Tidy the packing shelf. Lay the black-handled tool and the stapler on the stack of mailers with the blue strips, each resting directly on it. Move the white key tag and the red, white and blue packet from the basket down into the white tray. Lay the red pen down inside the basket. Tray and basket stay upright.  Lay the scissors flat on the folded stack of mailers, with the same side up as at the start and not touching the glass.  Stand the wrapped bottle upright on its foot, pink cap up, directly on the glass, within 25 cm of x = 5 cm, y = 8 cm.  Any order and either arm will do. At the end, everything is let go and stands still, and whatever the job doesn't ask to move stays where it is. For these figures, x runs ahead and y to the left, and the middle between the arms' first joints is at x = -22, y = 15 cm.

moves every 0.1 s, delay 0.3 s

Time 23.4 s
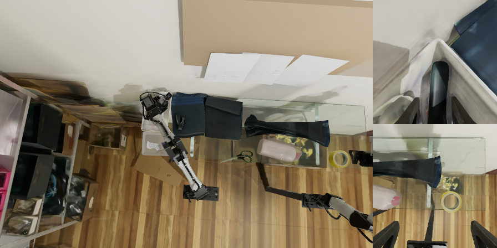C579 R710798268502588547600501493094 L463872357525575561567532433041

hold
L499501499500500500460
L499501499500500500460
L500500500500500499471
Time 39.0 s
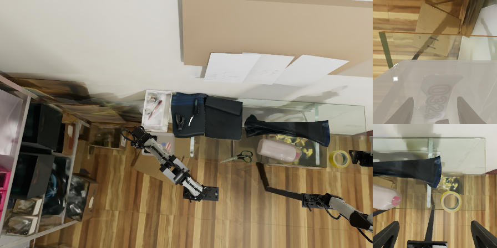C579 R710798268502588547600501493094 L448874283501600499505501600056

hold
hold
hold
hold
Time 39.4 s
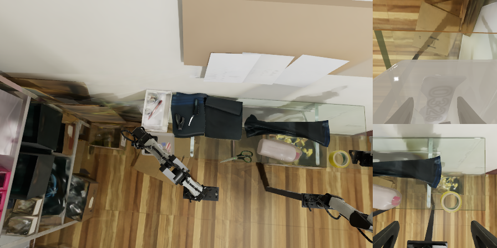C579 R710798268502588547600501493094 L448875283502600499506501600056

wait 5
L501501500500500499460
L501501500500500499460
L501501499499499500460
L500501498499499500460
L500501498499499500460
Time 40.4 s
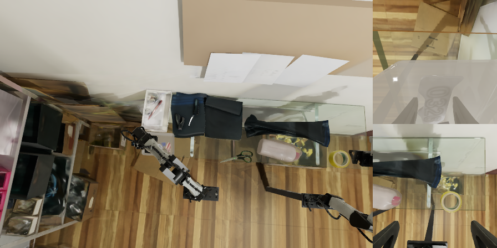C579 R710798268502588547600501493094 L448875284502600501506499600045

L501491498
L500481497
L501458496
L501436496
L499415498
L499425498
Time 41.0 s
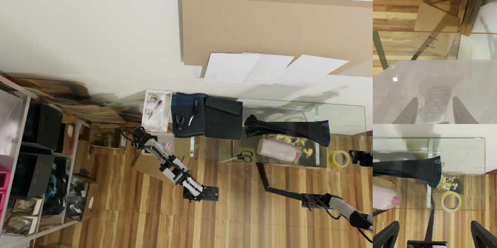C579 R710798268502588547600501493094 L449875283502600500506500600045

L504420494
L508439490
L506451491
L507465491
